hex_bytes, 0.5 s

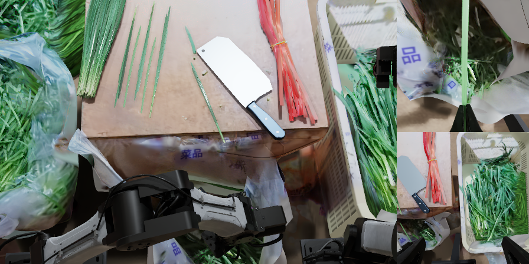R 359 722 430, 0 89 46, 100 -1 2, 95. L 54 1134 218, -11 99 8, 81 4 59, 5. Camera 1419, 0 92 40, 100 0 0

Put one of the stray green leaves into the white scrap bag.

8008008008008008000007517EBDCA806808811FFF
